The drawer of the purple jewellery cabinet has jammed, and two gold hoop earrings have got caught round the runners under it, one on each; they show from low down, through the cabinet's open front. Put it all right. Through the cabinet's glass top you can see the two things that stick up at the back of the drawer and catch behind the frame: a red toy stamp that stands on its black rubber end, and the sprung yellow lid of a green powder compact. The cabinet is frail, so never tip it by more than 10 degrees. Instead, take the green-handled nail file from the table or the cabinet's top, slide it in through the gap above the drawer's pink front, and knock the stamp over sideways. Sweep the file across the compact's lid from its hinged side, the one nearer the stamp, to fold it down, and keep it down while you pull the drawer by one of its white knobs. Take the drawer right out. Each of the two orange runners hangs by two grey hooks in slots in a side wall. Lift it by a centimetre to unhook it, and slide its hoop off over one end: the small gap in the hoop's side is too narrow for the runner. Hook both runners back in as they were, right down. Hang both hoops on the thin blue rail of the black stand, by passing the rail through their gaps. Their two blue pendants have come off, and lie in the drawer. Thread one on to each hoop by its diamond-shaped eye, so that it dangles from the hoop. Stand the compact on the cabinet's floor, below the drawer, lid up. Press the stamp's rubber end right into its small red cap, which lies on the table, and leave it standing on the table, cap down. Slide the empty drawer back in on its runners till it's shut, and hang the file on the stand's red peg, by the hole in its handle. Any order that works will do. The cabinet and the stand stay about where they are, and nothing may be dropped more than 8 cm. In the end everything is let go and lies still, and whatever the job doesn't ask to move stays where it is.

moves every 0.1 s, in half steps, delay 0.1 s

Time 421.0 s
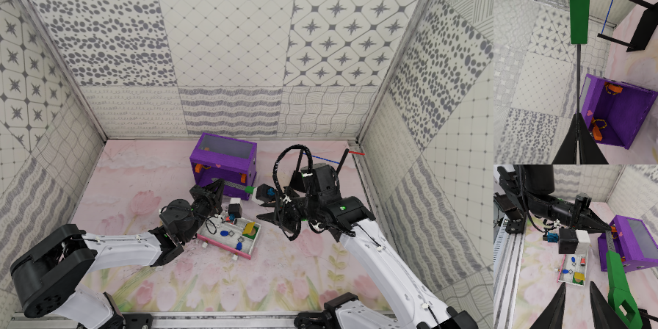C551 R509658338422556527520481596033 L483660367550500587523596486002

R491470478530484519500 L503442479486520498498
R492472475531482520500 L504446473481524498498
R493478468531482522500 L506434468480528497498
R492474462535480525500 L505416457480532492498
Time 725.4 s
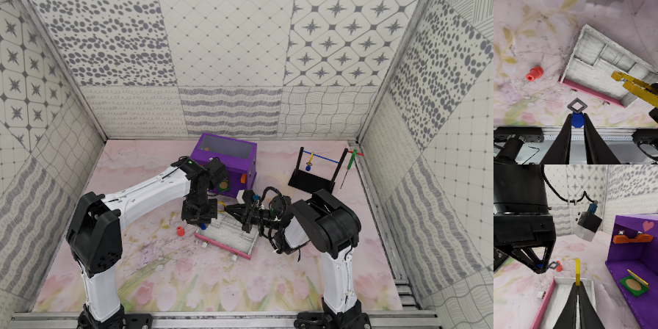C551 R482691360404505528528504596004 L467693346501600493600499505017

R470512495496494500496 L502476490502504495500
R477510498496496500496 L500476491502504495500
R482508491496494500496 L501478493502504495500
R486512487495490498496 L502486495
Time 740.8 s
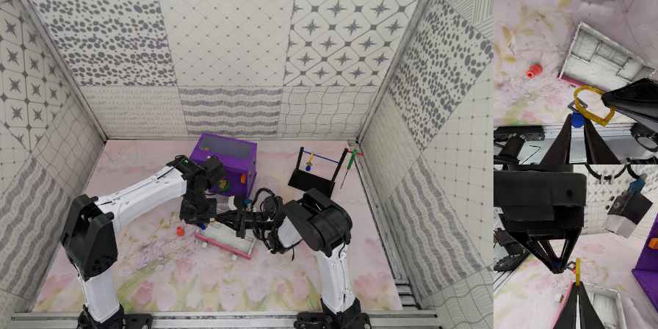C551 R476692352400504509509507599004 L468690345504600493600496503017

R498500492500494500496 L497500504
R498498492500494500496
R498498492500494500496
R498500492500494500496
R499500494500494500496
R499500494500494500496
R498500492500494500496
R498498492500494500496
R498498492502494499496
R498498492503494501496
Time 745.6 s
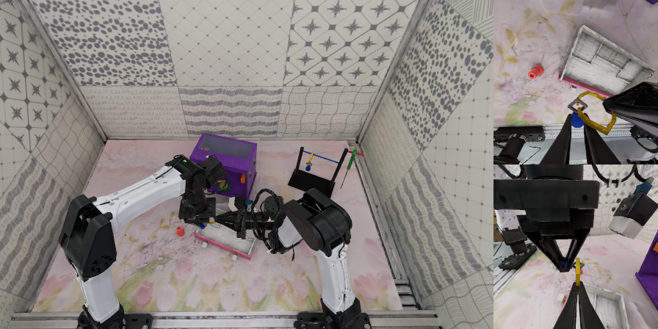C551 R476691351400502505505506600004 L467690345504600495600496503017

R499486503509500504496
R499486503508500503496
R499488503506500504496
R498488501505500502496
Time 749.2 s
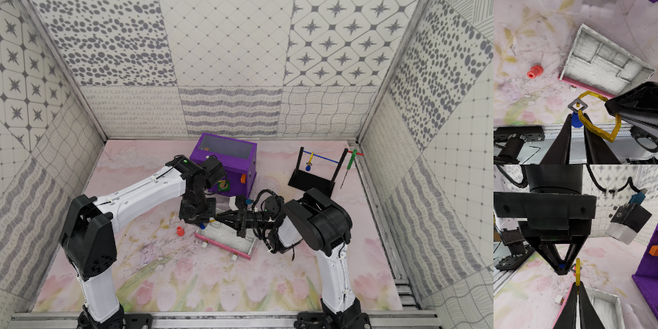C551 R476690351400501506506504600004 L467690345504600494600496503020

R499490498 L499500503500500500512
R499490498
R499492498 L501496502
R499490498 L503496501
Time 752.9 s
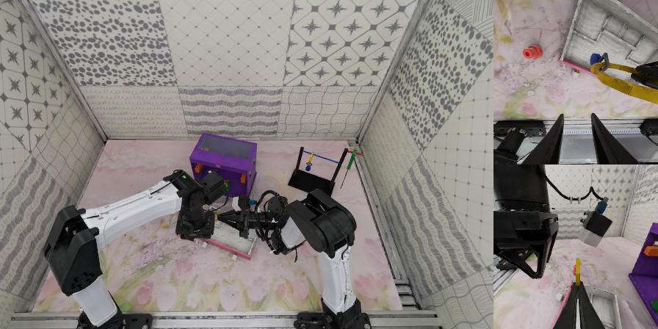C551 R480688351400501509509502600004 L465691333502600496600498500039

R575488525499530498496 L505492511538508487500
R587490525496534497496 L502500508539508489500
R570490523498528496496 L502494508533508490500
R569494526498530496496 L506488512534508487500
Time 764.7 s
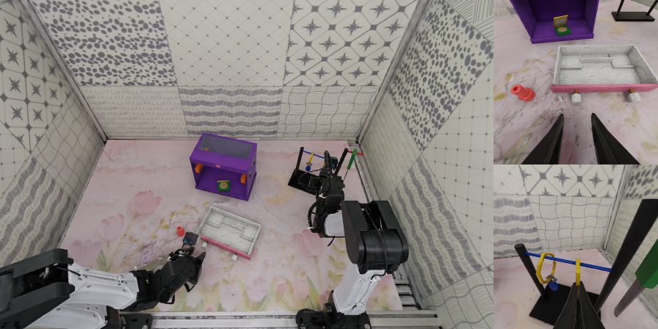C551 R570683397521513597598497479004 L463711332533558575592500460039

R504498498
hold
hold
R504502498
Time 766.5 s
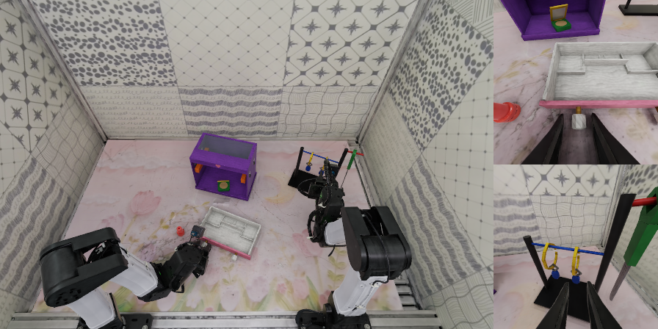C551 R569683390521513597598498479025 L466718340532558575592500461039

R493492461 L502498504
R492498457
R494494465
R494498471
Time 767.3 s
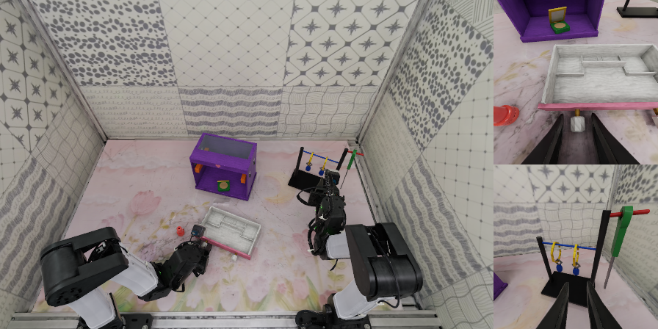C551 R567680382522510597598499478025 L466718341533557575592500460039

R495506473
R496508479
R498512483493500499500
R498516487493500499500
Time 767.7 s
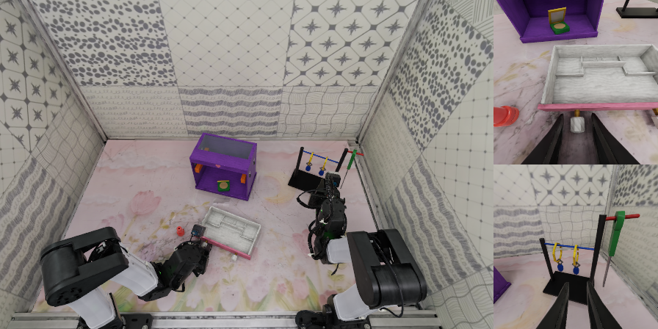C551 R566679379522508597598500478025 L466717341533557575592500460039

R498518487491498500500
R499518489491498500500
R497516490493498499500
R497514490493498499500
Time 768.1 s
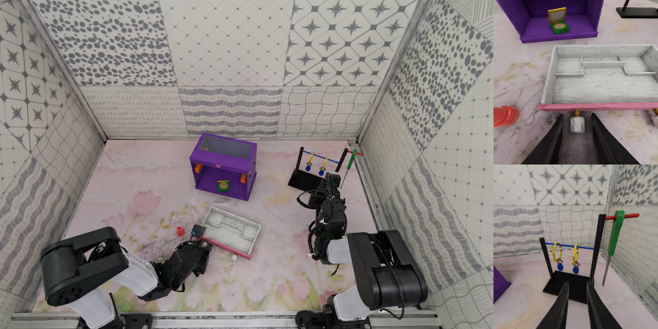C551 R566679379522509597598500478025 L466717341533557575592500460039

R497514490493498499500
R497514490493498499500
R497514490493498499500
R497514490493498499500
R498512492
R497510495
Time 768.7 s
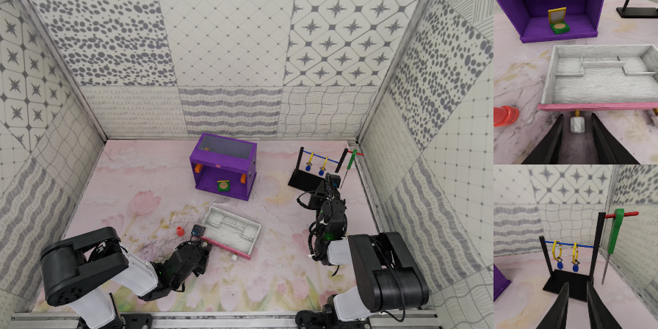C551 R567680378522510597598499478025 L466717341533557575592500460039

R499508498
R499506498
hold
hold
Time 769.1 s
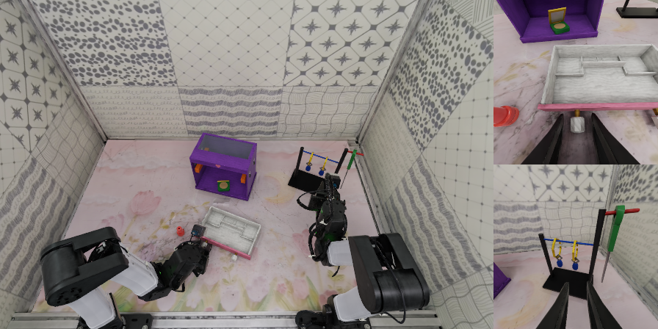C551 R567680378522512597598499478025 L466717341533557575592500460039

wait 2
L499500498500500500460
L499500498500500500460
L500500500500500500481
L500500500500500500484
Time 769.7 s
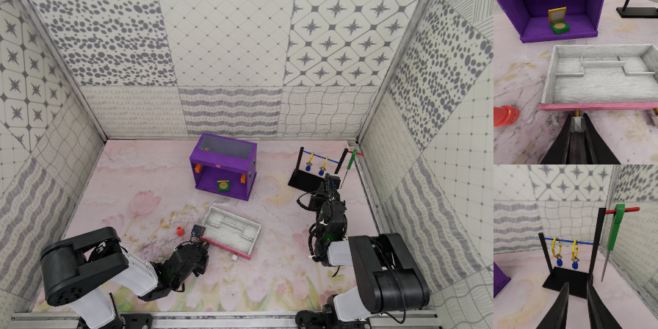C551 R567681378522512597598499478025 L466718341533557575592500460017

L500500500500500500484
L500500500500500500484
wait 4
L499480498
L499458498
L499438498
L504424503
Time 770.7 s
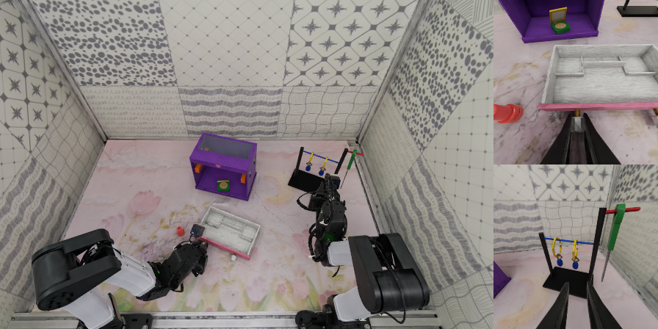C551 R566681378522512597598499478025 L465716340532558575592500460017

L506420508
L504422512502498499490
L483416524502494499490
L467410537502490499490
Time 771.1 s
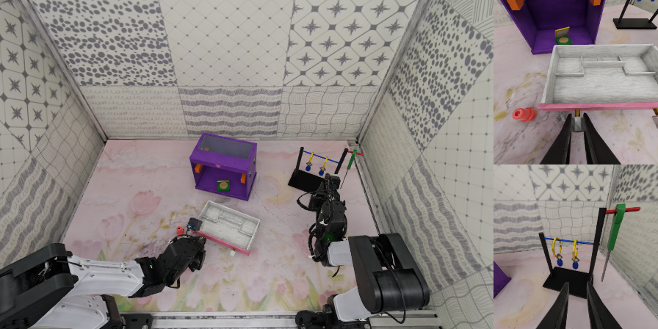C551 R566681378522512597598499478025 L465705341532558575592500460017

L448400553502486499490
L440396559504484498490
L447406554502488499490
L456416542502492499490
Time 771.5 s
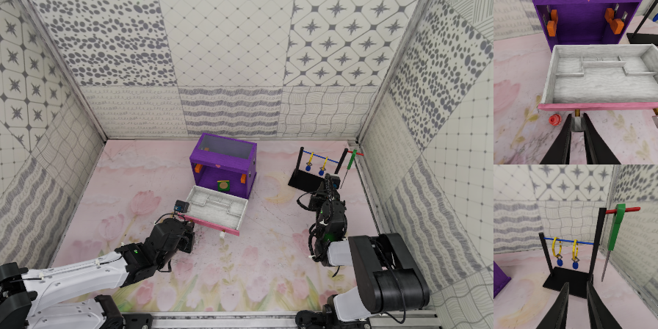C551 R566681378522512597598499478025 L455693349524558578596500470017

L482442522
L499456512503504496490
L511464504506506495490
L513460507507504492490
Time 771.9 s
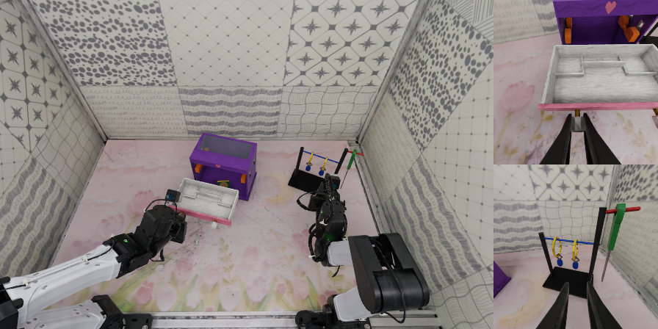C551 R566681378522512597598499478025 L450689352520561576596502473017

L513454512511502490490
L514452513512500489490
L512450514512500489490
L513450516512500489490
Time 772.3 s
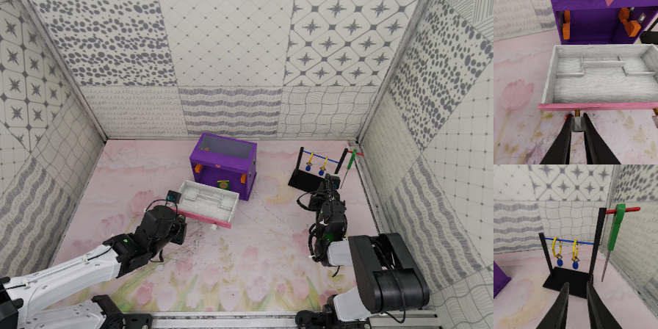C551 R566681378522512597598499478025 L449690352520563575596503472017

L513450516512500489490
L513450516514500488490
L513450516514500488490
L513450516514500488490
L513450516514500488490
L500500500500500500490
L500500500
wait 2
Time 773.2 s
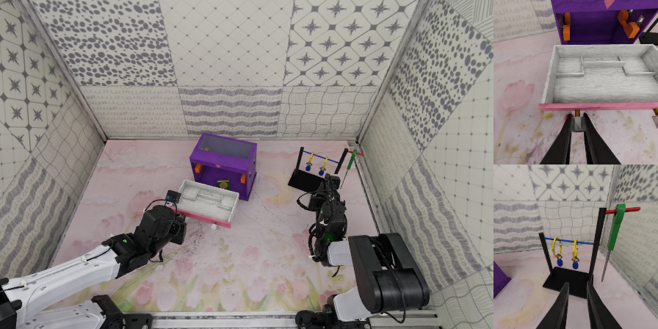C551 R566681378522512597598499478025 L449690352520562576596503472017

hold
hold
hold
hold
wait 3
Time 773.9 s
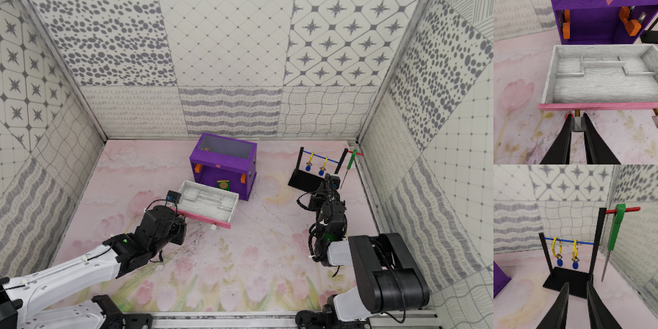C551 R566681378522512597598499478025 L449690351520563575596503472017

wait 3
L505484504504500495490
L507472510508500494490
L512460514513500491490
L513450516514500488490
L512456514514500488490
L510462511512500489490
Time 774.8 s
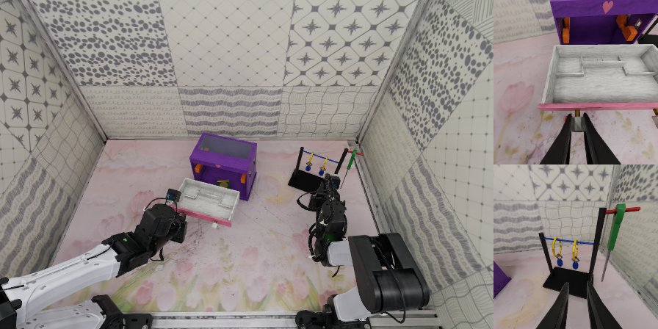C551 R566681378522512597598499478025 L450688352521561576596502472017

L506472508510500493490
L505476506508500494490
L505476506508500494490
L505476506508500494490
L505476506508500494490
L505476506508500494490
L505478506508500494490
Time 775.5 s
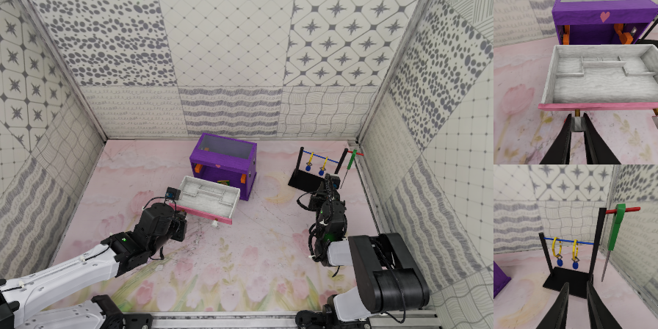C551 R566681378522512597598499478025 L451686353522559577596501472017

L505484504504500495490
L504492503
hold
hold
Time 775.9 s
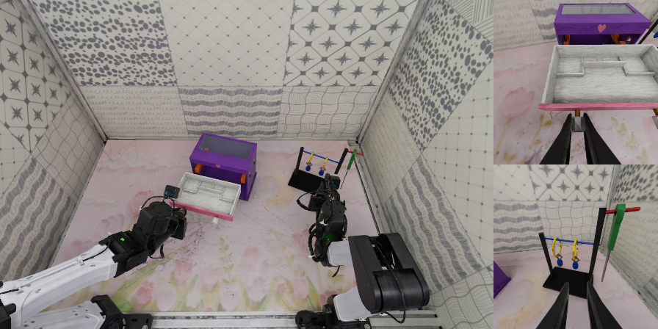C551 R566681378522512597598499478025 L451684354523557579596500472017

hold
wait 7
L503500510493502504490
L505498520487504505490
L506498526481504507490
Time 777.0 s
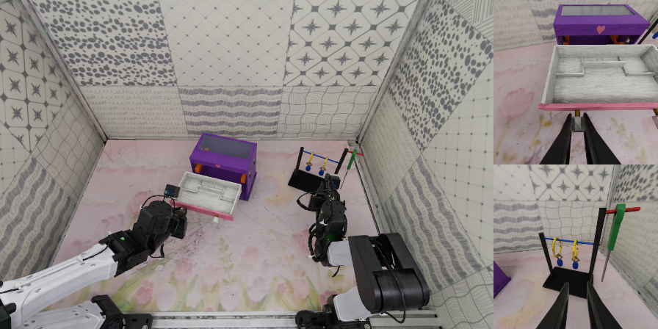C551 R566681378522512597598499478025 L452683355524557578596499472017

L503506514484504508490
L500516504486504507490
L498524501488504506490
L496522505488502508490
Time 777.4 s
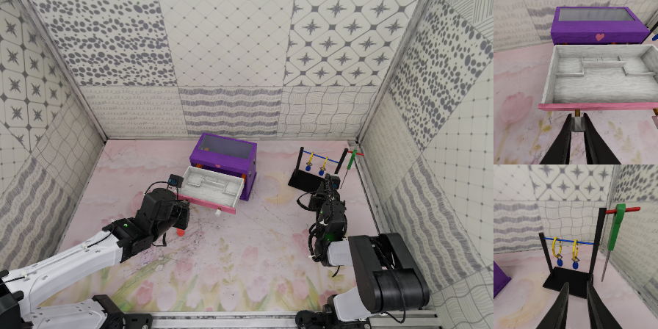C551 R566681378522512597598499478025 L453681359524561575596499471017

L498514510492502506490
L500510513496502505490
L499510512
L497510508
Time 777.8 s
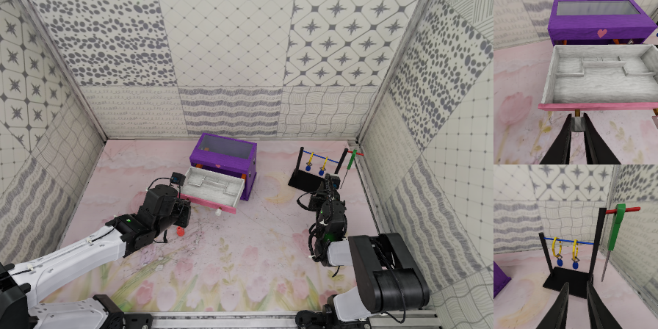C551 R566681378522512597598499478025 L454682360524564574595499470017

L500506504
L499502503
L499504503
L499506503
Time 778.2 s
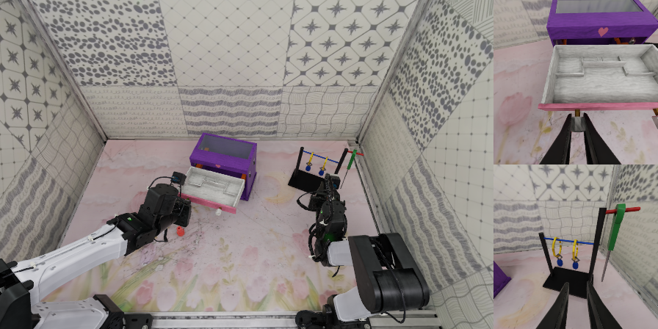C551 R566681378522512597598499478025 L454682361524564573595500470017

L498506501
L498506501
L498506501
L496506502
L498506501
L498506501
L496504502
L496506502
L496506502
L496506502
L496504502
L496504502
L498504501
L498504501
L498504501
L501506506498498501490
L501506511
L503506514496498502490
L501504515
L504502516
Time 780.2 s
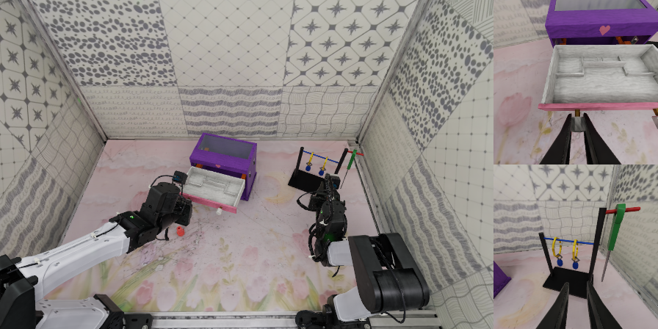C551 R566681378522512597598499478025 L454683362523565572595500470017

L503504514496498502490
L504504516
L504502516
L500504509
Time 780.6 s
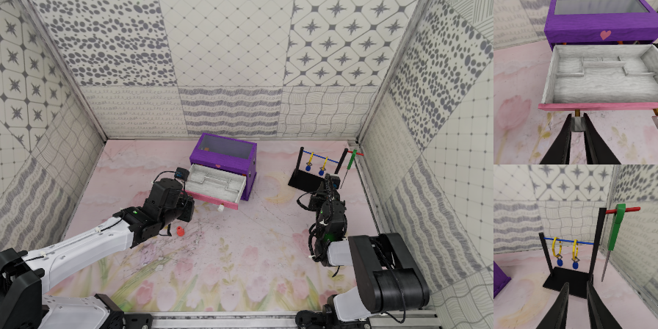C551 R566681378522512597598499478025 L455683365522565572596500470017

L497506504
L498508501
L497508499
L497508499
L497508499
L497508499
L497508499
L497508499
L497508499
L497508499
L497506499
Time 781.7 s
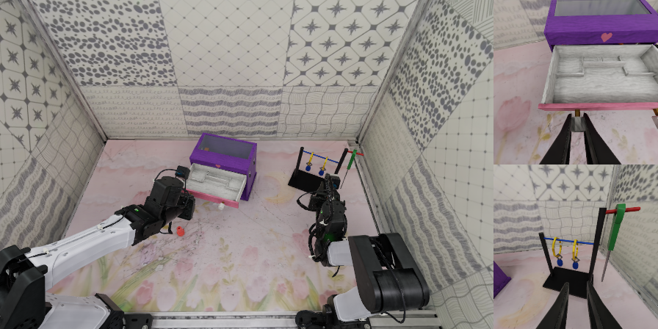C551 R566681378522512597598499478025 L455683366522566572596500471017

L497504499
hold
hold
hold
hold
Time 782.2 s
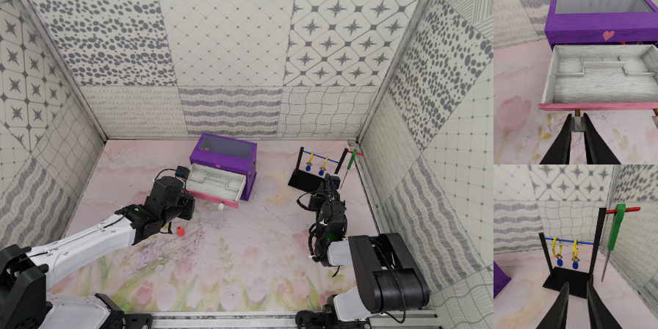C551 R566681378522512597598499478025 L455683366522566572596500471017

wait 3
L500496500
L500492500502498499490
L501490502
L499486503504498498490
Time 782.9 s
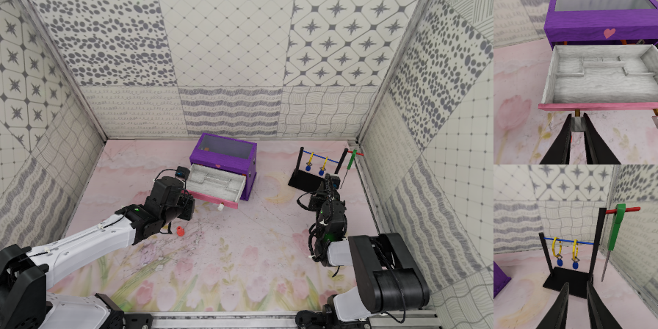C551 R566681378522512597598499478025 L455684366521567571596500471017

L500486504
L499488503
L499488503
L499488503
L499488503
L499488503
L499488503
L499490503
L499490503
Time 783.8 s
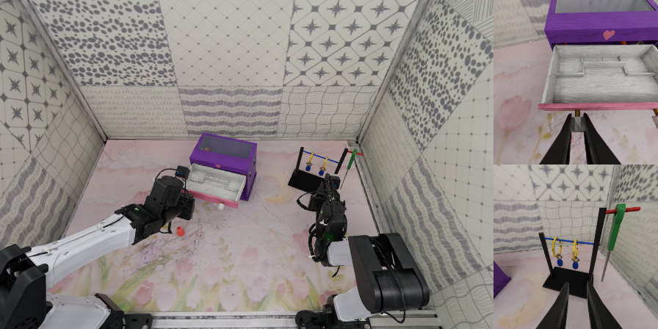C551 R566681378522512597598499478025 L455683366521566572596500471017

L498492501
L498492501
L498492501
L498492501
L498492501
L500492500
L500492500
L500494500
L500496500
L500496500
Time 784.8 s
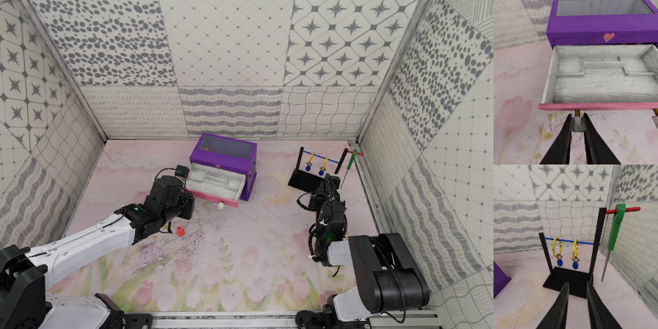C551 R566681378522512597598499478025 L455682366521566572596501471017

L500496500
L500496500
L500496500
L500496500
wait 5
L503500505502500499490
L505500509504498498490
L507500514506498499490
L509502518508498498490
L508506525510498497490
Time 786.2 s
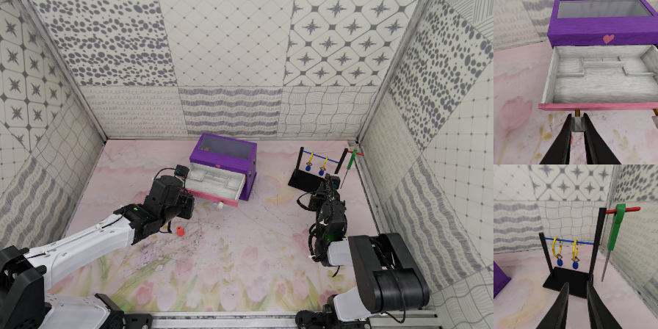C551 R566681378522512597598499478025 L455682366521565573596501472017

L508508529512496496490
L508506525512498496490
L508508525513498498490
L509510527514498497490
